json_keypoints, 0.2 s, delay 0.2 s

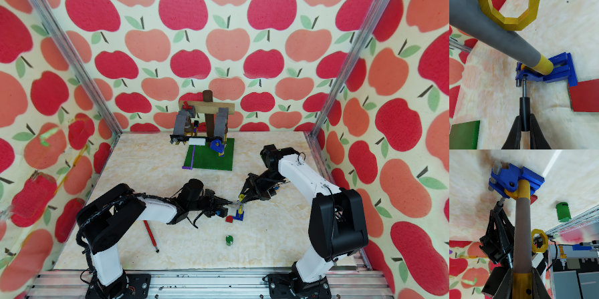R 255 -124 143, -22 66 -72, -95 -30 1, 20. L 285 -54 41, 27 -83 -50, -73 17 -66, 11. Camera -59 -56 798, 65 0 -76, 0 -100 0
{"right": {"points": [281.1, -203.6, 229.6, 273.9, -118.3, 143.2, 236.2, -130.1, 143.7]}, "left": {"points": [253.4, 45.5, 100.6, 273.9, -51.0, 30.5, 296.6, -56.2, 51.2]}}

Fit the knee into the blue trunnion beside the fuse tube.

{"right": {"points": [281.1, -203.9, 229.6, 264.6, -121.5, 143.3, 245.5, -127.5, 143.6]}, "left": {"points": [251.9, 44.6, 99.9, 276.3, -52.7, 33.4, 290.9, -56.1, 46.7]}}
